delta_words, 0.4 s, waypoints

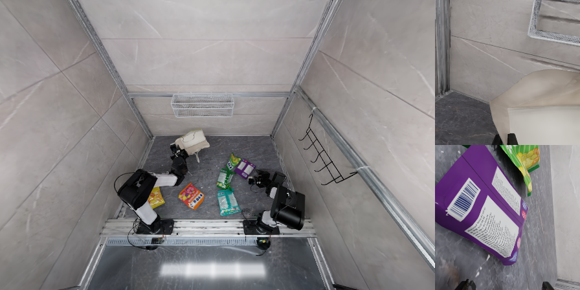R 275 841 433, -36 48 80, 9 -83 54, 51. L -270 680 553, -34 -6 94, 93 -16 33, 3. Camera 906, 0 77 64, 100 0 0

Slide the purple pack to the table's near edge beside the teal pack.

R left 13 up 15 away 18 tipnear 11 cw 3 tipright 2 close 17 L right 0 close 3
